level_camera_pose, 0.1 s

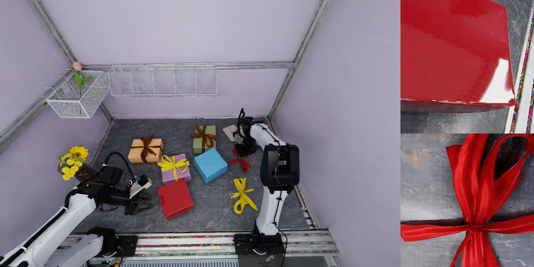R 229 740 451, -3 100 1, 94 3 34, 40. L -215 682 191, 78 62 3, 36 -40 -84, 44. Camera 791, 0 77 64, 100 1 0
R557685363497600501594503534040 L446670298578562503536460416044

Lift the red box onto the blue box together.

R552673358486598514579503561040 L446670298578562503536460416045
